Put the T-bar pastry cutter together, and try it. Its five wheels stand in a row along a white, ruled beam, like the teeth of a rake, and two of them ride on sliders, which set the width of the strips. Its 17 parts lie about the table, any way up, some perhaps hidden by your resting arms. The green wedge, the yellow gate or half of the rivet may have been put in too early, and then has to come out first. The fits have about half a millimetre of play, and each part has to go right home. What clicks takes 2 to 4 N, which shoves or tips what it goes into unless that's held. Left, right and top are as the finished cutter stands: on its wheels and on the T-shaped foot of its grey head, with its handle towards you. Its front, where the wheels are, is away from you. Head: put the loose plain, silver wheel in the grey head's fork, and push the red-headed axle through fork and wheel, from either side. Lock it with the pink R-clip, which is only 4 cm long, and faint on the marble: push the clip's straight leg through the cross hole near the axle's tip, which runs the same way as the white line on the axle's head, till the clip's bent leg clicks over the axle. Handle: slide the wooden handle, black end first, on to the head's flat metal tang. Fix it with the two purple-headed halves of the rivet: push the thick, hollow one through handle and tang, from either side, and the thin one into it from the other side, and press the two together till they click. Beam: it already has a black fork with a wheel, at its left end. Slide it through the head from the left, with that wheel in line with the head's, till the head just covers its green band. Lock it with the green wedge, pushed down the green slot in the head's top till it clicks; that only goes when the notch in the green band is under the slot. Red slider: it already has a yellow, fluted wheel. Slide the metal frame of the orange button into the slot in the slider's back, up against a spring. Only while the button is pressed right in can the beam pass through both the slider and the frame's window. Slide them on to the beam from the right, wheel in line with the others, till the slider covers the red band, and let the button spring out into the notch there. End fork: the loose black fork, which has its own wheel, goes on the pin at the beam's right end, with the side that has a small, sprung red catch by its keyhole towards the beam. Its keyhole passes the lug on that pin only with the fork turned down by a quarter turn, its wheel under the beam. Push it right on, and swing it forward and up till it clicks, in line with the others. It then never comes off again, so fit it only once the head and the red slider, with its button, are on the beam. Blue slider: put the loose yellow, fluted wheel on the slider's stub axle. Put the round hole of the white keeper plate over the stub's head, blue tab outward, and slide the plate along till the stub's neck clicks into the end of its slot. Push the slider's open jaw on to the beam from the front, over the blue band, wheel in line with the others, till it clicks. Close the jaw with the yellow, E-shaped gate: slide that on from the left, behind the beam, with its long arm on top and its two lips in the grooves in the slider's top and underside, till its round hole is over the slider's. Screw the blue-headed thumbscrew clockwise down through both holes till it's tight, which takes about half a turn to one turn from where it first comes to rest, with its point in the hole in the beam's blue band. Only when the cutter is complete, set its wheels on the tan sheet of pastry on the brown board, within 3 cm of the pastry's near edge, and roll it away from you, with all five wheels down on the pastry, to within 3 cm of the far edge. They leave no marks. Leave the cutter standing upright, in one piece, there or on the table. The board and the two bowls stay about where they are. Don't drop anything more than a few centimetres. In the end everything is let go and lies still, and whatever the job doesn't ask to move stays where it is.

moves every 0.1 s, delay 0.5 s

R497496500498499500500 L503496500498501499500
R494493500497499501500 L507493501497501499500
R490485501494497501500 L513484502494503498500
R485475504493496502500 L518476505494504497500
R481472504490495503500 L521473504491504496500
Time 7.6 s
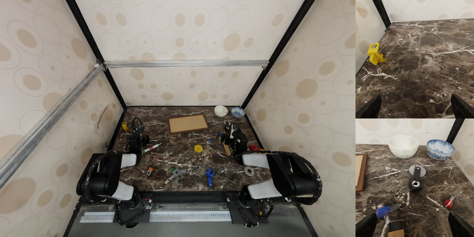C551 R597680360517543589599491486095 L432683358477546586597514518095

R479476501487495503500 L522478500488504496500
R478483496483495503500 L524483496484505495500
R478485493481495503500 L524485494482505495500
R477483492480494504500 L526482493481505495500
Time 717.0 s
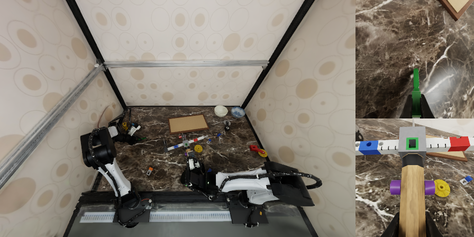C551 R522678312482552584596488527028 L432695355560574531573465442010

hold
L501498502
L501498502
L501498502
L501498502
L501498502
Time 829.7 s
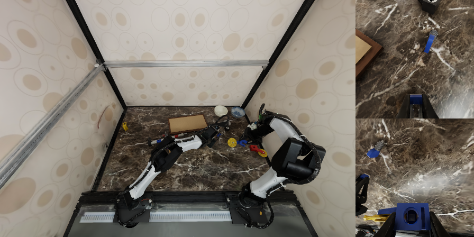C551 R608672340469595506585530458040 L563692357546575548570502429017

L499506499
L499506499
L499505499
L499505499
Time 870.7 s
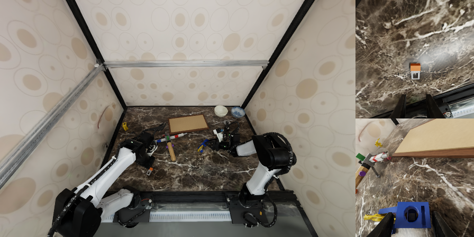C551 R554692350418540542558557558051 L458677304503600504591499458028

R527474482504497495500 L505515512505500499500
R531480482504498489500 L505506513506500498500
R535483483505498484500 L504501511505500499500
R535488486506498479500 L503500508504500499500
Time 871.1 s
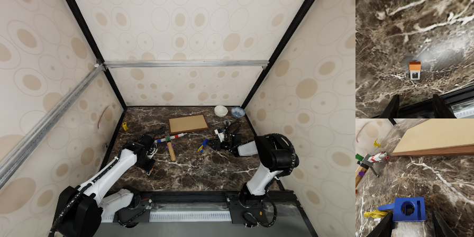C551 R559690349420541544560557556051 L457685302501600500591499458046

R536492487506498475500 L502499506503500499500
R536497487504497473500 L502499505
R536498488503497472500 L502499505
R536499490502496472500 L502500505
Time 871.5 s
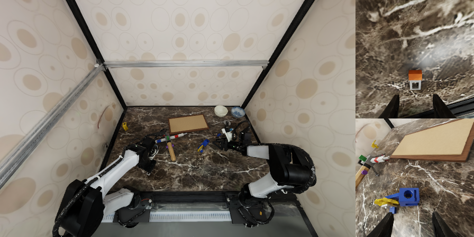C551 R569683346425545548566548558051 L458689303502600502591499458046

R536499490502494471500 L502500505
R536499491501493471500 L502499505
R535498491500492471500 L501499504
R535497491498491472500 L501499504
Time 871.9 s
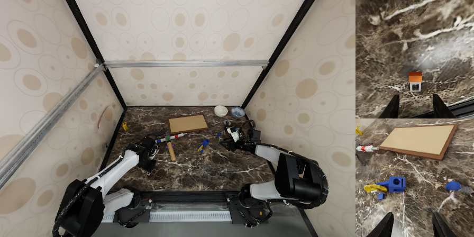C551 R581681345437559551575527560051 L458689303502600503591499458046

R535496491497490472500 L501499504
R535497491496489472500 L502499504
R534499490494488473500 L502499504
R533502489492488474500 L501499504
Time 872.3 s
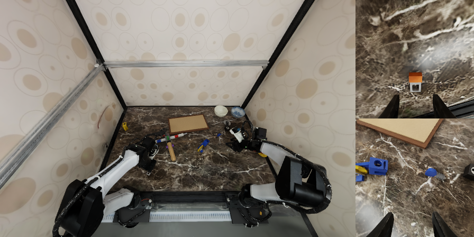C551 R592681344453573550577505564051 L458689304502600503591499458046

R534503489490487475500 L501500504
R533503488488486476500 L501499503
R533502489487486477500 L501499503
R532501489486485478500 L501500503
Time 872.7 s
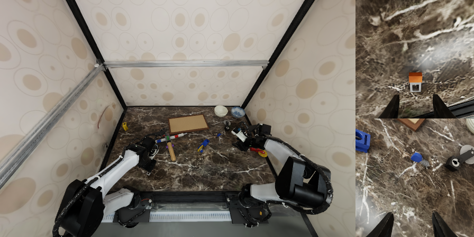C551 R602680344470583546569485571051 L458689304502600503591499458046

R532501488485484479500 L501499503
R532501487484484480500 L501500503
R531501486483483481500 L501499503
R530501486482483482500 L501499503
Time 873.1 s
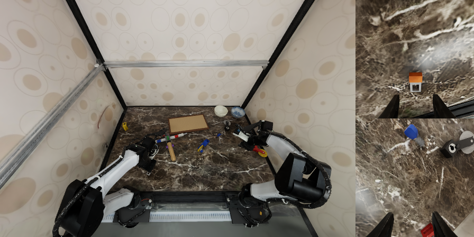C551 R612681343487592537556476580051 L458689304502600503591499458046

R528500486482483484500 L501499503
R521499487485487488500 L501499503
R518499486486488490500 L501499503
R515499487486490492500 L501499503
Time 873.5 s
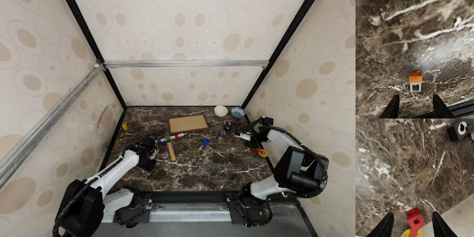C551 R621682344501597526538476589051 L458689304502600503591499458046

R514499488487491493500 L501500502
R513498489488492494500 L501499502
R510498488489493495500
R509497488489493496500
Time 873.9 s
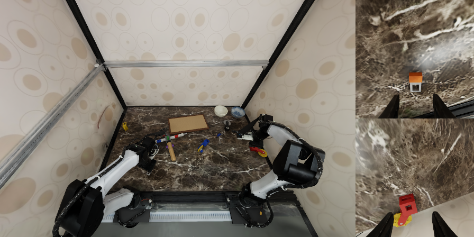C551 R628682343513598515523482596051 L458689304502600503591499458046

R510498488489493496500
R510498489489493496500
R508498489491495498500
R505497489492497499500
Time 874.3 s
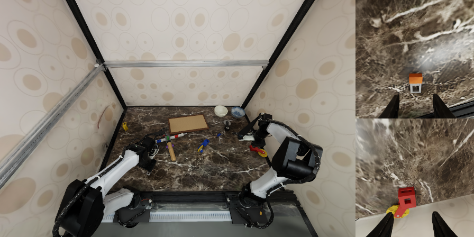C551 R632683343518598509514489598051 L458689304503600504591499458046

R502497489494498500500
R501497489494499500500
R500497490495499500500
R500497490495499500500
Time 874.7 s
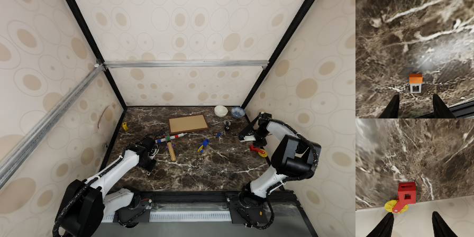C551 R634683343522598504508494599051 L458689304503600504591499458046

R500497490495499500500
R500498490495499501500
R500498490495499501500
R500498490495499501500
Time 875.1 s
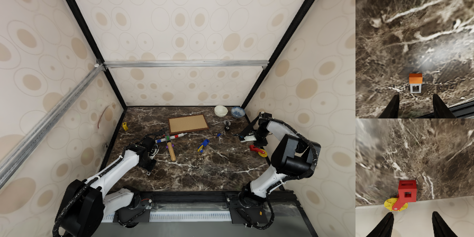C551 R635683342523597503507495600051 L458689304503600504591499458046

R499498490495499501500
R499497490495499501500
R500497492496499500500
R500497494497500500500
R501497494
R500497494
R500497494
R500497494
R500497494
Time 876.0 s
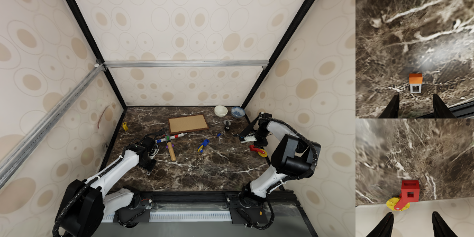C551 R635683341522597502507497600051 L458689304503600504591499458046

R500497494
R501498495
R501498497
R501498498
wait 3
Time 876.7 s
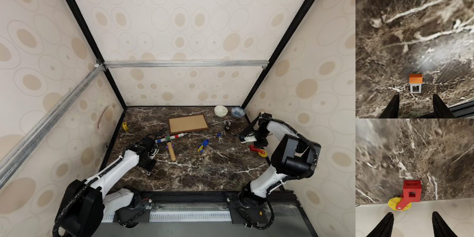C551 R635683340522598500507498600051 L458689304503600504591499458046

hold
L500507501
L501514501
L501521501
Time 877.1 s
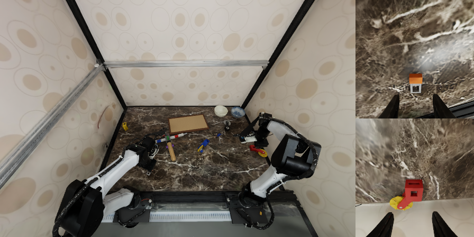C551 R635683340522598499507499600051 L458688304503600504591499458046

L500525498499500501500
L499521497
L499517499
L499516499
L499517497
L499517495
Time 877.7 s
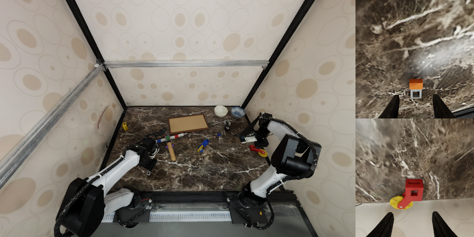C551 R635682340522598499507499600051 L459692306503600505591499458046

L498514495
L498514495
L498515494
L498514493
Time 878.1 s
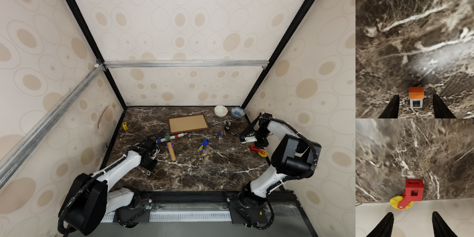C551 R635682340522598499507499600051 L459695307504600507591499458046

L497511493
L497508493
L497508493
L497508492
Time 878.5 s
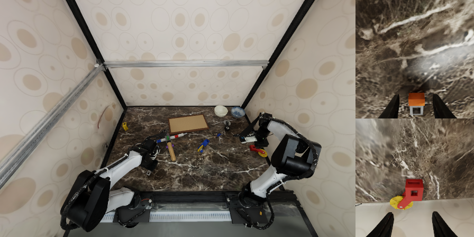C551 R635682340522598499507499600051 L459697307504600507591499458046

L497508492497500501500
L497508491497500501500
L497508491497500501500
L497508491497500501500
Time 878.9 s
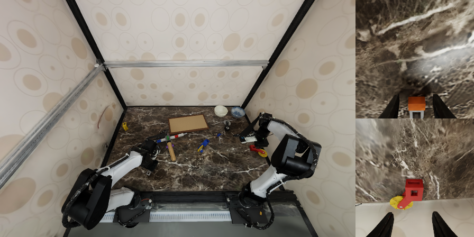C551 R635682340522598499507499600051 L459698307504600508591500458046

L497507492497500501500
L497507492497500501500
L497507492497500501500
L497507492497500501500
L497508490497500501500
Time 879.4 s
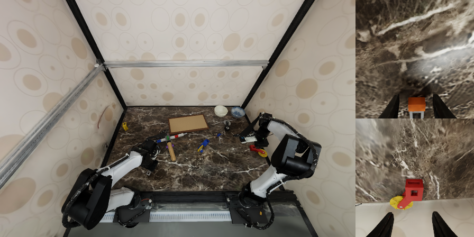C551 R635682340522598499507499600051 L459698307504600508591500458046

L497508490497500501500
L497506493
L498503496
L499503497
L499502497
L499502497
L499502498
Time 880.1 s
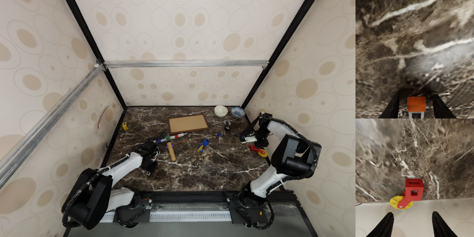C551 R635682340522598499507499600051 L459700305503600506591499458046

L499502497
L499502497
L499502497
L499502497
L499502497
L499502498
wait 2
L500501499500500501460
L500501499500500501460
L500501499499500500476
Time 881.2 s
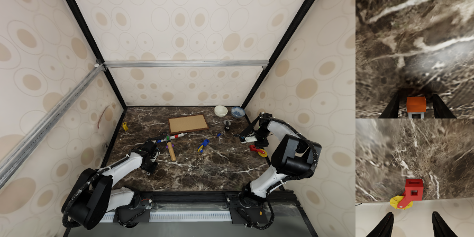C551 R635682340522598499507499600051 L458701305503600506591499458046

L500501499499499500478
L500501499499499500478
L500501498499500500478
hold
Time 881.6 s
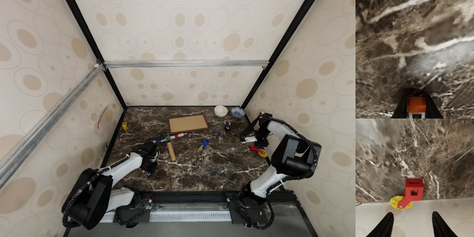C551 R635682340522598499507499600051 L458701305503600506591500458023

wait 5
L501493500
L501485502
L501479503
L502473505
L502471504
L501472501
L500480500
L500487499
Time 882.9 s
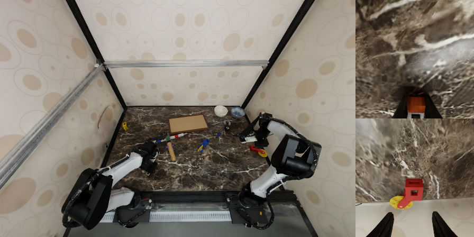C551 R635682340522598499507499600051 L458699305502600505591500458023

L500492500
L501492502
L502492503
L502492504
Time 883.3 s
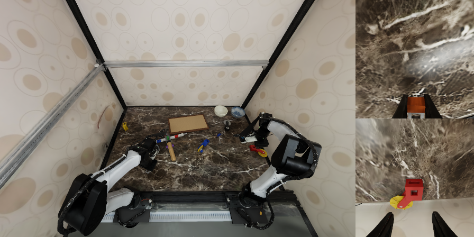C551 R635682340522598499507499600051 L458692306503600506591500458023

L502492504
L502492505
L502492505
L502492505
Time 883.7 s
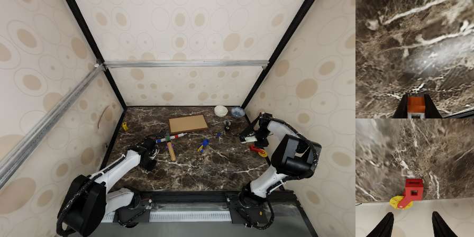C551 R635682340522598499507499600051 L458692305502600504591500458023

L503492505
L503492505
L502493504
L502494503
L502494503
L502494503
L502494503
L502494503
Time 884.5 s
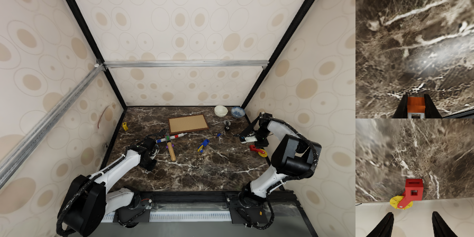C551 R635682340522598499507499600051 L458692305502600504591500458023

L502495503
L501497502
hold
hold
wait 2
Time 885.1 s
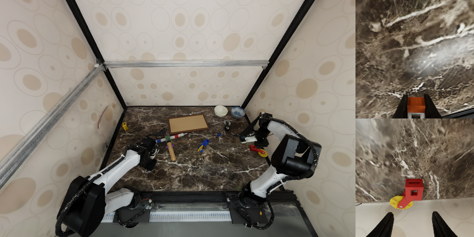C551 R635682340522598499507499600051 L458690306503600506591500458023

R501505500500499500506
R502509500500500500506
R502512501
R502515500
R501516498
R500518498
R500519498497499501500
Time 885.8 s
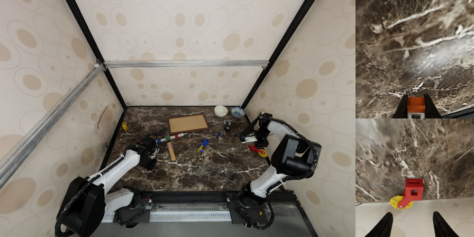C551 R635682340522597500507499600056 L458690306503600506591500458023

R500520498497498501500
R500520497497498501500
R499519496497499502500
R499517496497499502500
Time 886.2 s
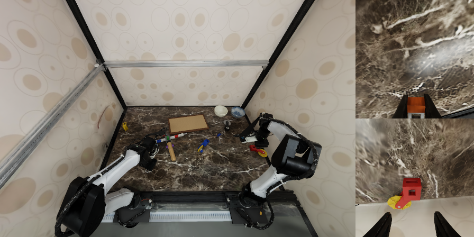C551 R636683341523597501508497600056 L458690306503600506591500458023

R499515497497499502500
R498515497496499502500
R497515496496499502500
R497515496496499502500
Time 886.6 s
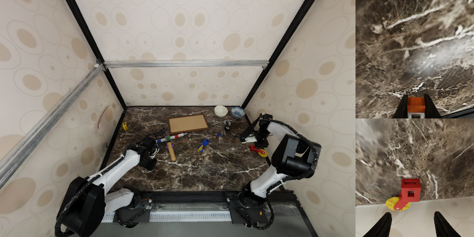C551 R637684341523597502507496600056 L458690306503600506591500458023

R497515496496499502500
R497515497496499502500
R497514497496499502500
R497514497496499502500
R497514497497499502500
R497514497497499502500
R497514497497499502500
R497514497497499502500
R497514497497499502500
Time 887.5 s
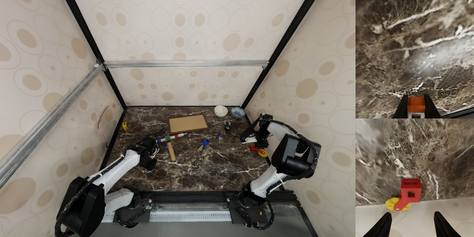C551 R637685341523597502507496600056 L458690306503600506591500458023

R498512497497499501500
R498508498
R499503499
hold
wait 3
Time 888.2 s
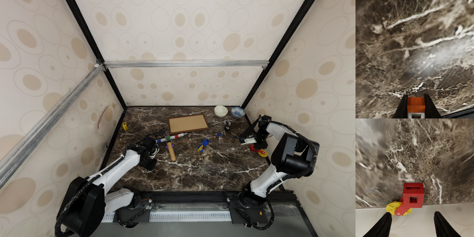C551 R637688340522597500507499600056 L458690306503600506591500458023

R501509500499500499500
R503515500499501499500
R503517501
R505516501499502498500
R506512502500502497500
R506511502500502497500
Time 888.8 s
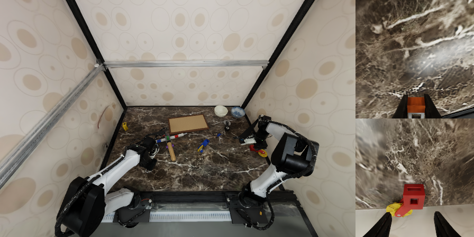C551 R637688340523597500507499600056 L458690306503600506591500458023

R506510502500502497500
R506510501500502497500
R505507501500502498500
R504507500
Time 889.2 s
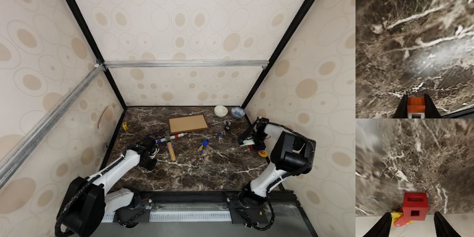C551 R637694340523597498507500600056 L458690306503600506591500458023

R505507501
R504506500
R504504499
R503502498
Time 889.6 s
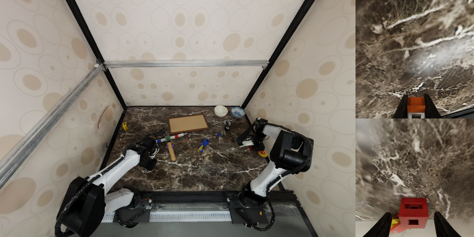C551 R638697340524597498507500600056 L458690306503600506591500458023

R503501498
R503501498
R503501498
R503501498
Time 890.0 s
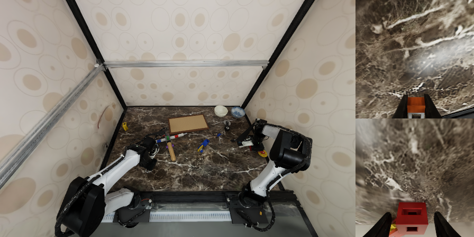C551 R638698340524597498507500600056 L458690306503600506591500458023

R503501499
R503501498
R503501498
R503501498
R502501498
R503501498
R502501498
R502501498500502499460
R502501499500502499460
R502500499500502499464
R501500499500501499467
R501500499500501499467
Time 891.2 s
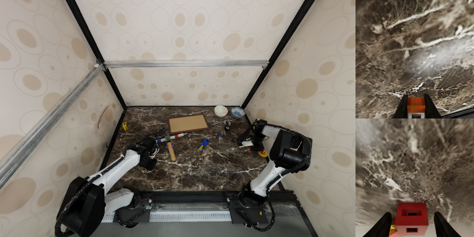C551 R639698340525597498508500600056 L458690306503600506591500458023

R501500499500501499467
hold
hold
hold
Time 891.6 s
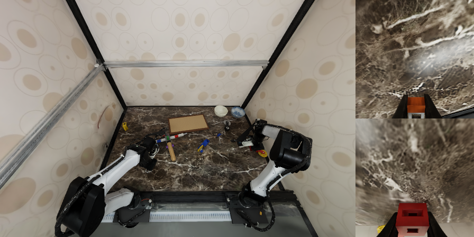C551 R639698340525597498508500600034 L458690306503600506591500458023

hold
R501494499
R501487499
R501480499
R500474500
R501468502
R502463505
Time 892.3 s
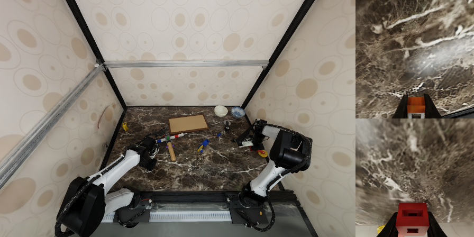C551 R639698340525597498509500600034 L458690306503600506591500458023

R501469504
R500477502
R500483501
R500485502
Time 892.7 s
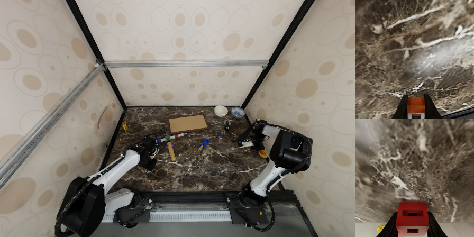C551 R639697339525597496509502600034 L458690306503600506591500458023

R501485503
R501485504
R501485505
R501485505
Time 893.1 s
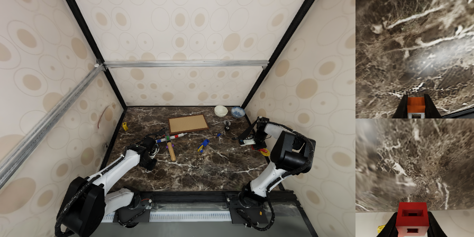C551 R639692339525597496509502600034 L458690306503600506591500458023

R501485505
R501485505
R501485505
R501486504
R501490503
R500496501
hold
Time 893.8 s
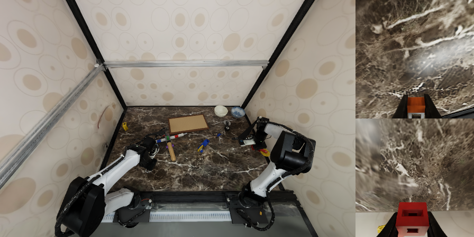C551 R639692339525597495509502600034 L458690306503600506591500458023

hold
hold
R491493494500500503490 L505495502502499496490
R482487487499500504490 L510490505505499493490
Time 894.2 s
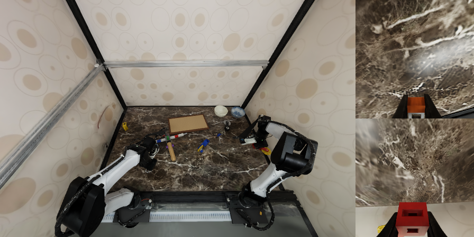C551 R639689340526596498509500600034 L458690306503600506591500458023

R471482481499501507490 L515485507507498489490
R462482477498501510490 L518481509509498486490
R455487474497501513490 L520479510509498485490
R464495478496501512490 L516485508507499488490
R462496478495501513490 L517484509507499488490
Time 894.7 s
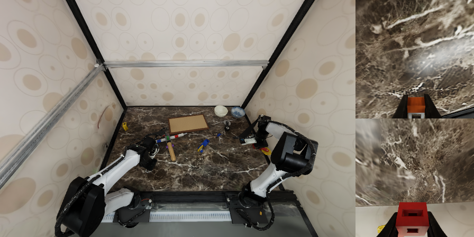C551 R639687339526597497509500600034 L459690306505600506591498458023

R459495479495501514490 L518483510507500487490
R452493478495501516490 L520480511509500485490
R461495481496501514490 L516483510508500487490
R460495480496502514490 L517482511508500487490
